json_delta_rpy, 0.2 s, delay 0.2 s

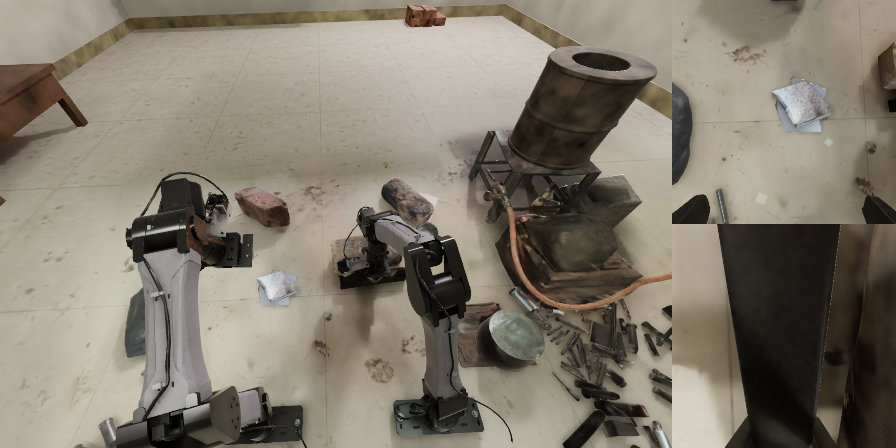R 376 -105 40, -3 -1 -100, 99 12 -3, 30. L 282 252 315, 47 -1 -88, -2 -100 0, 92. Camera -87 16 826, 66 -1 -75, -4 -100 -2

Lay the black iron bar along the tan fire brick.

{"right": {"position": {"x": -0.5, "y": 0.0, "z": 0.0}, "grip": 0.00}}
